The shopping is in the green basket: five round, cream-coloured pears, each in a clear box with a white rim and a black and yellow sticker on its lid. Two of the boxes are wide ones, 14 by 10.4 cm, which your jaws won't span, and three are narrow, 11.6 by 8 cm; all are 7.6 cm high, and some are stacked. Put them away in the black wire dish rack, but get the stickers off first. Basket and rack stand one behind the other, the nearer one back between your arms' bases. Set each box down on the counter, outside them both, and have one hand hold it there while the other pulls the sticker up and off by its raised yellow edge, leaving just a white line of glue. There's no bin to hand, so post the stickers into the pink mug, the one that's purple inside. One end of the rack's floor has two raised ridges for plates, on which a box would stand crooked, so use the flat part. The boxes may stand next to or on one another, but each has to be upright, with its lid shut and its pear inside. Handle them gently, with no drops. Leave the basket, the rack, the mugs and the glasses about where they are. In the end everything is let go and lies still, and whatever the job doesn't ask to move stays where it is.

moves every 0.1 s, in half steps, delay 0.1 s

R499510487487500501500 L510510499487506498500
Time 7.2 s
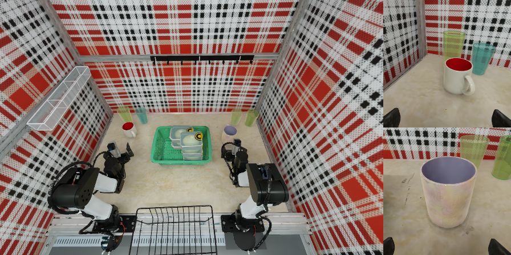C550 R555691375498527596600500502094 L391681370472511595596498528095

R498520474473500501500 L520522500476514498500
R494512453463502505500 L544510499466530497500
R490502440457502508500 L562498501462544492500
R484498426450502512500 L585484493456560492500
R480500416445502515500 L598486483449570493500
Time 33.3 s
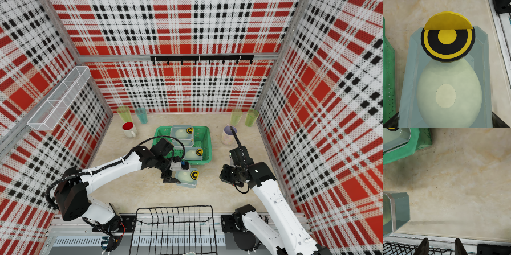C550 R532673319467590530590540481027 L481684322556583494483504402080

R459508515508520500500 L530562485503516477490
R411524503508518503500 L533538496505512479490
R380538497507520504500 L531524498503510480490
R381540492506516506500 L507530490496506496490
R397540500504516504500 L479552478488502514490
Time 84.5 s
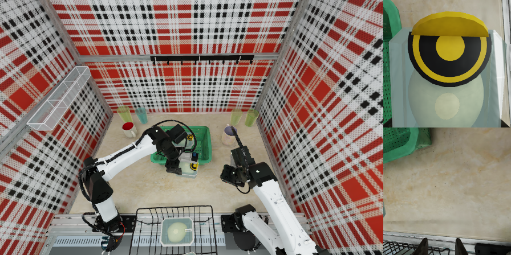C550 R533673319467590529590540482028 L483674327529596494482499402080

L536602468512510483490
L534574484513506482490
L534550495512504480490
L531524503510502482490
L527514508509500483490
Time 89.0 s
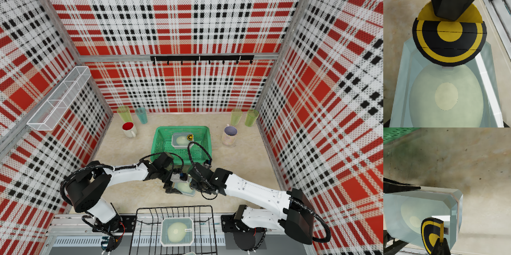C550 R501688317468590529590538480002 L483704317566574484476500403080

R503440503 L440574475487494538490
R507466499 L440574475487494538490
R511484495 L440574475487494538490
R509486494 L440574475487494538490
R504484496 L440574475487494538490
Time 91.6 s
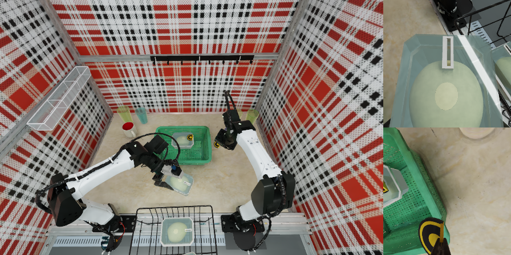C550 R536667365482592535583533456002 L477666308560575471453503412080

R593512619486516494499 L464474318492574494490
R593514616486518494499 L466488318492568494490
R580522606490516496499 L469504318492564494490
R570528596493514496499 L469514321490562496490
R547544560492508497499 L473522331493560496490
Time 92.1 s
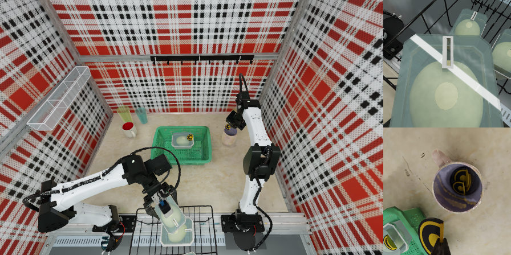C550 R555666394489593536578531445002 L470665275540575448418504443080

R529558536492504497499 L479526340497558494490
R514552503489502497499 L484526348497554494490
R506540494490502498499 L487524354497550494490
R504532496493502498499 L491526384496538496490
R506528497493502498499 L497532408496530499490
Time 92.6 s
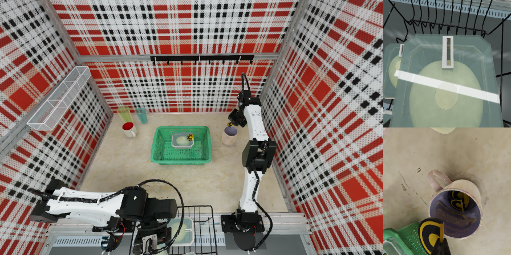C550 R559670399490593534576529442002 L462672243515575435401506484080

R506524500 L502538445496516501490
R506522500 L506538466497508503490
R506522500 L500538489504502507490
R506522500 L494538500511498512490
R506522500 L490538510512496516490
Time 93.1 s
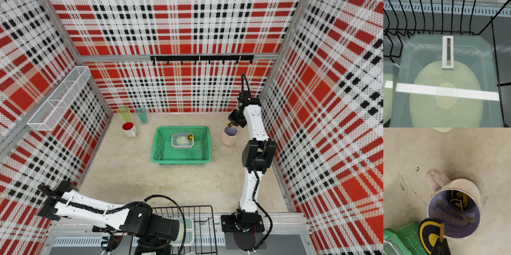C550 R559671399490594534576529442002 L460679235507575434400504494080

R506522500 L484546515514494520490
R504518499 L484544515512496519490
R503510500 L486544514514496517490
L486542514515498516490
L486542514517498517490
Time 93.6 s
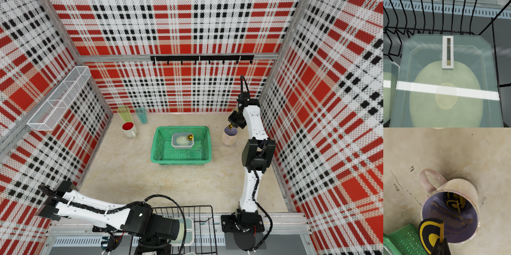C550 R559674399491595531576527441002 L460680235506574434400502493080

L486542514515498516490
L486542514515498516490
L486540514517498514490
L486538514517498514490
L487538515517498514490
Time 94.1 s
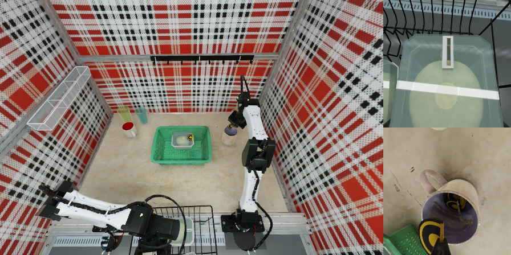C550 R560674399491594532576527441002 L460680235506574433400501493080

R501512507504500499499 L494518503507500507490
R501526516508500500499 L502498493499502501490
R501544513507500499499 L503500494500502500516
R501540510510500499499 L501500496500502500516
R500522508510500499499 L497502494501502504512
R500506506511500500499 L493502496501502507500
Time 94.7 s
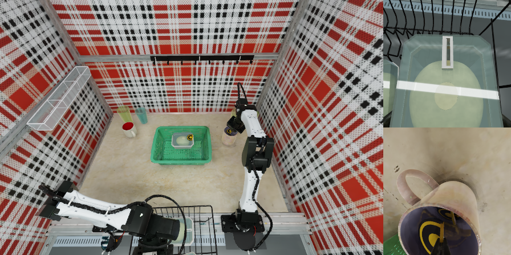C550 R560687399491596528576524440002 L460680235506574433400501493094

R498480507513500499521 L489478497503500509500
R500470503511500500521 L484454501503500511500
R499462499508500500514 L487422510505492514500
R497464489504500499500 L488402517507484516500
R496440484503500500500 L489408558512458524500
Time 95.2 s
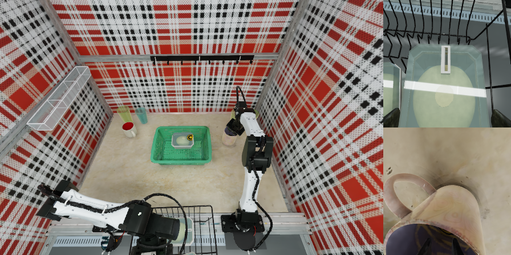C550 R560691399491595529576525440021 L460673235504575434400499492094

R495416483 L488418597516434531500
R476392493508494506500 L492442636515416536490
R459382504517488509500 L495460653511412537490
R407396498522474517535 L496480660506412538485
R360410491526460524535 L499488660502414540490
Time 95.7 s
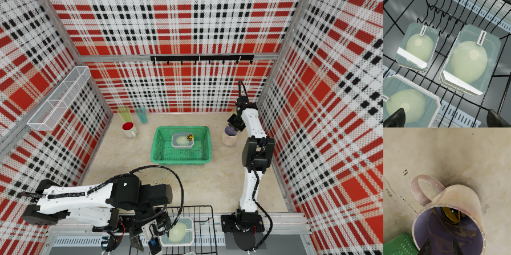C550 R559681401491594532576528442030 L463660258523581445415489448083

R315420481529448530533 L500492658497416537490
R297426480533442535516 L500496658491414537495
R299440482533442537508 L499498660487414535500
R306450484533444537500 L499496657482414534500
R318466484530448537500 L500498658477412531500
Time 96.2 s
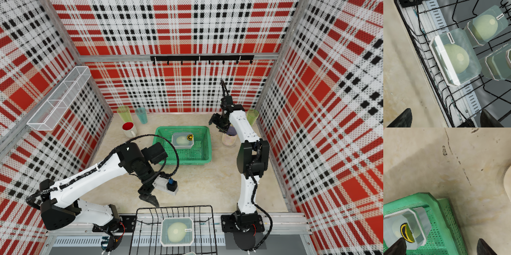C550 R527675398466587536584545469071 L466659293535585461464474411071

R326474481529450539500 L499500657473410526500
R357478485526460533500 L497502658469408522500
R386478488524466527500 L499504660467408518500
R425482494519478520500 L503508661466406514500
R449492496515484516500 L506514661463406508500
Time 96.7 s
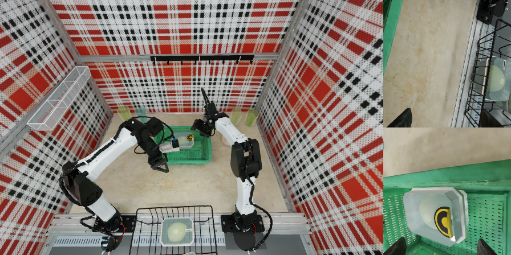C550 R500681394445578531580559492071 L467661329544585472524459412071

R470494495510488510500 L509518664463404502500
R477484494508490509500 L510520668465404495500
R477474497508492509500 L514524670466404491500
R477476494507492507500 L514526673469406485500
R479478493507492507500 L516530666472412483500
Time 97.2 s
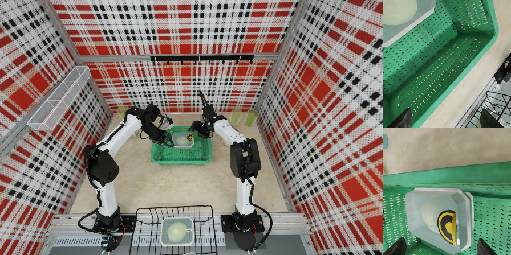C550 R498683394443576531579561495071 L466668363554583486568446451071

R479478493507492507500 L514530659475418480500
R480478491506492506500 L515528630482434481500
R482474493506492506500 L515524605489448483500
R487476496506494506500 L512522567492466486500
R493476498506496503500 L511522543495478489500
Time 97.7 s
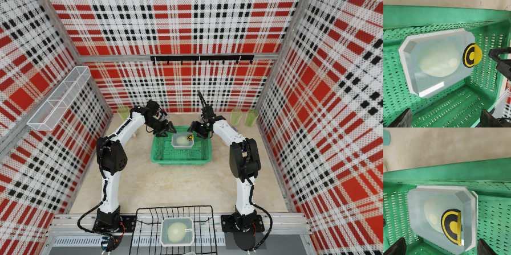C550 R496683393441575530578563497071 L466677388562578501578438491071

R499478501506498503500 L508516526496488493500
R500482500 L505516514496494496500
R500488503 L505508511497496497500
R501496501 L504506510
L504506510
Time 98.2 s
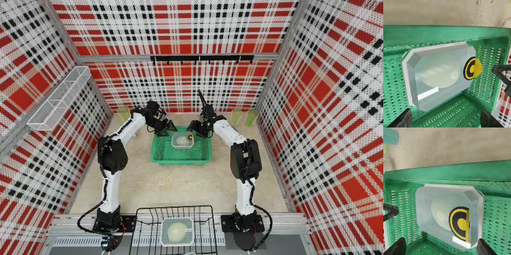C550 R495680393439573531577564500071 L466679391564577504577436497071

L504506510
L504504507
L504498507
L503490506
L501490504
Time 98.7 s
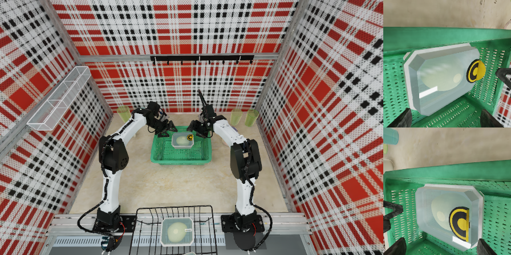C550 R495680393439573531577564500071 L467681392564577503577436499071

L501494501
hold
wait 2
R490514507503500500508 L504512504503498497506
R479526510504498501508 L510526510507498496506
R479550510 L508550506506498497500
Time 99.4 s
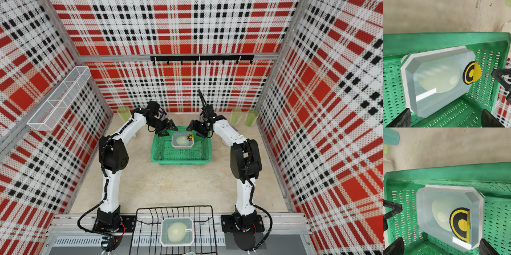C550 R495680394439572532577564501077 L467681393565576505576435498075

R483578503 L506558500
R487596498494500497508 L510554499504498499508
R489602497492500497508 L514546497506500500508
R489592497492500497500 L513532499506500500505
R490578496492502497500 L511526495503500500500
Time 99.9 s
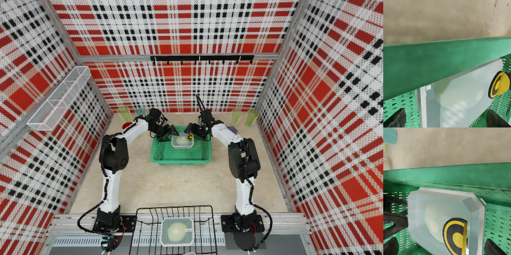C550 R492688394438571533576565504086 L467693393565576505576435500084

R489558497492502497500 L514520492
R487546496492502497500 L517514489
R487540496490502496493 L517510486496502504493
R489538494490504496493 L516508485496502504493
R475524491491498503488 L527496482499506499488
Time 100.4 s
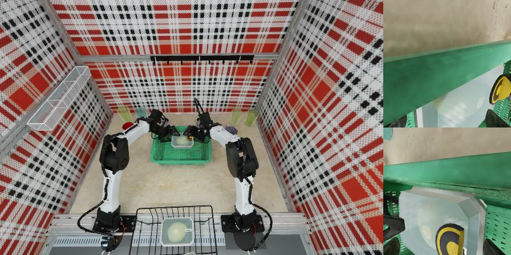C550 R491692394437571532576565505082 L469695394566575507575434499080

R458510485494492508492 L539486479499510493492
R440496481497484514500 L553474474502514487495
R425484475497478520500 L568462470503520480500
R431466475497480520500 L566440467502518482500
R431444472497480520500 L564418466500518480500
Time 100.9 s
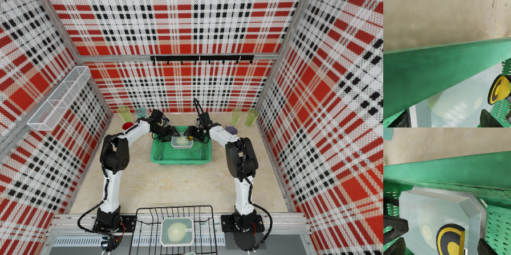C550 R490692394437571532576565505073 L470694393566575506575434499071

R434410461497482520500 L564386454503518480500
R437384447498482518500 L565358446505516479500
R443364416498482518500 L565342418507516479500
R447346390501484521500 L564318394513516479500
R451346372501484521500 L563310375517514478500
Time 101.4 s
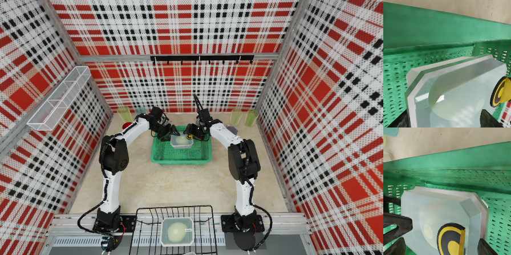C550 R490681389438572530576564503073 L470686389565576503576435503071

R453366359498484521500 L559324362517514478500
R454400352493484518500 L559352357515512478500
R456426351487484515500 L559374357513512479500
R456446348487486515500 L560392355515510478500
R456454348490486518500 L559398357519508476500
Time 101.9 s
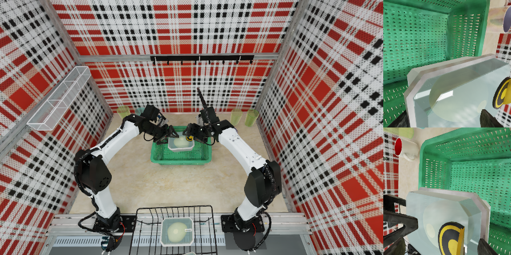C550 R491658367436569533575566507073 L471664366565576507576435501071

R456472351493486521500 L562416360523508472500
R456484359497488523500 L566426370529506467500
R454510375498488524500 L571452387530506462500
R450528390501488527500 L574468401530504457500
R445544414504490530500 L578486422530504454500
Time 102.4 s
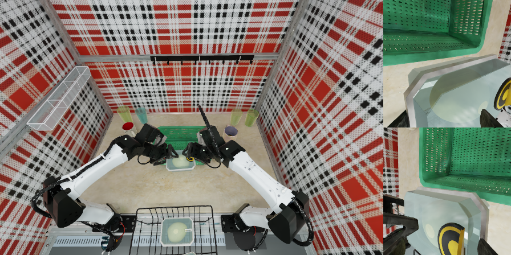C550 R492659337435571529575566506073 L472665336562578508578438502071

R442548431509492533500 L580494439532504450500
R439548448512492536500 L584500455531504448500
R438544459514492537500 L587498463531506445500
R437530478512492538500 L585486482531506445500
R435516490515492538500 L584472494531508445500
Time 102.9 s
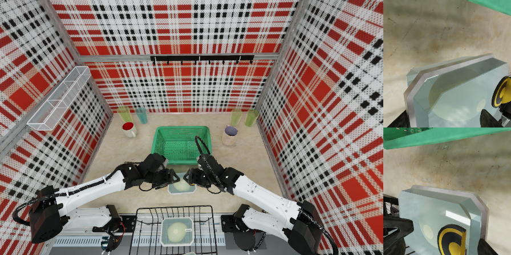C550 R493684319436573523576565506073 L473687317560579508579439503071

R435496505515492538500 L580454508529508447500
R438486510515494536500 L580446514528508451500
R455496502504494524500 L563458511519508462500
R470512490496494513500 L545476501512508475500
R473512487493494510500 L548466501512510475500
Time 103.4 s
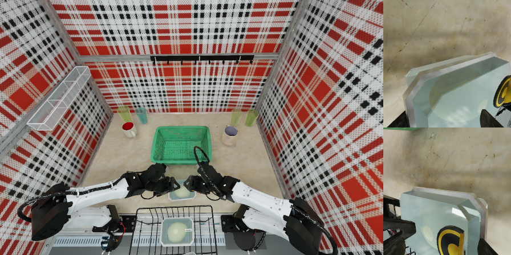C550 R492694317434572524575566506073 L473698314561579509579439503071

R473510487493494510500 L548464501513508473500
R475508485493494510500 L549462502513508473500
R475508485493492510500 L548460504513508473500
R475508485493492510500 L548458504513510473500
R475508485493492510500 L548458504513510473500
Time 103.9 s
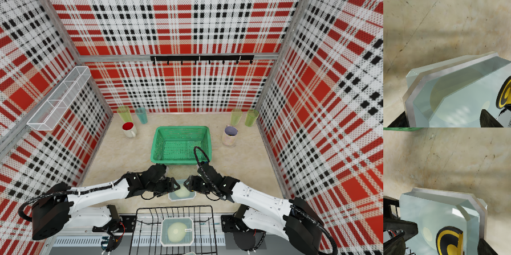C550 R492694317434571524574567506073 L473699314560579509579439503071

R475508485493492510500 L548458504513508473500
R475508485493492510500 L548458504513508473500
R496506490492498497511 L518474507513490482511
R517506495490504487511 L488490511516472490511
R527506493489504486517 L496502507514476492513
R537506495490506484511 L498516507510484496507
R537490492492504483506 L477550497500492514500
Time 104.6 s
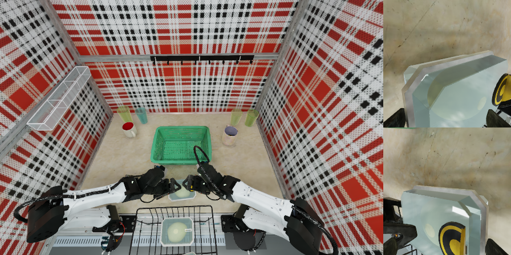C550 R493693316435573522575566505091 L473698313563576514576436506085

R531472492493502481500 L445578481491494531500
R543466489495496469465 L399606456482494553500
R558476485495490455465 L354640432472494574500
R561490485495486446460 L355636434473494573500
R557502490498486443468 L358632437475496572500
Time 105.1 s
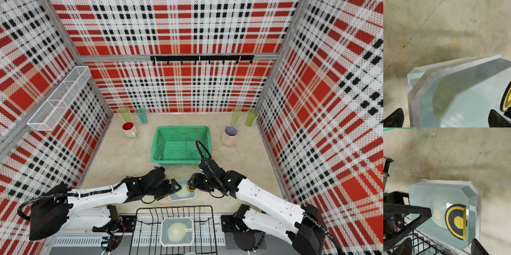C550 R497684315441578520581559507053 L473701313562577514577436508088

R537520492497490453480 L360628438475496572500
R521532493498494466495 L360626438475496572500
R513532493496498476500 L360626438475496572500
R511524497497500483500 L360626438475496572500
R513518502497502486500 L360628438475496572500
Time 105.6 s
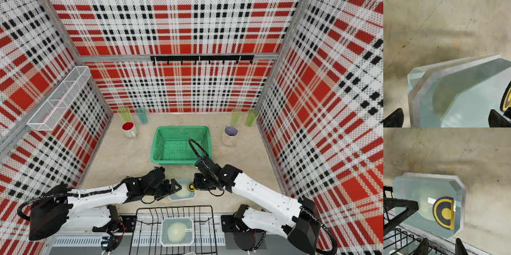C550 R500683315454587517589545512028 L473701313563577515576436508088

R513514502499502487500 L360626438475496572500
R513514502499502487500 L360628438475496572500
R513514502497502489500 L360628438475496572500
R511512500499502490500 L360626438475496572500
R506506500499500493500 L360626438475496572500
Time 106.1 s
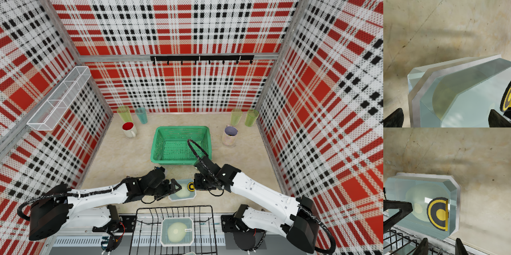C550 R501685315457589517590541512028 L473701313563577515576436508088

L360626438475496572500
L360626438475496572500
L360626438475496572500
L360626438475496572500
L360626438475496572500
R484514510501502504500 L360628438475496572500
R467530521504504507500 L360628438475496572500
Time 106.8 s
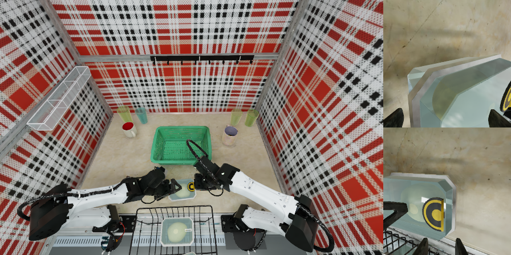C550 R502685315460590517591539511028 L473701313563577515576436508088

R466546519503506506500 L360626438475496572500
R474556514500506503500 L360626438475496572500
R489542505 L360626438475496572500
R496524504499506501500 L361628437475496572500
R497512503500504503472 L360626438475496572500
